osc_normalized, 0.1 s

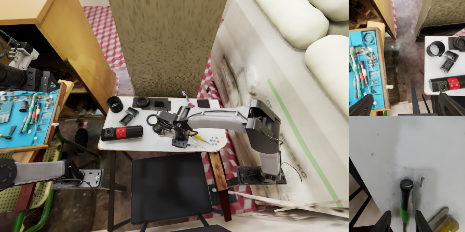R 159 -49 24, -1 -1 -100, 96 -27 -1, 34. L 274 451 313, 47 0 -88, -3 -100 -2, 92. Camera -88 -1 727, 49 -2 -87, -2 -100 2

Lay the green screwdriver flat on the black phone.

[-0.001, -0.002, -0.001, 0.000, 0.000, 0.000, 0.27, 0.000, 0.000, 0.000, 0.000, 0.000, 0.000, -1.00]
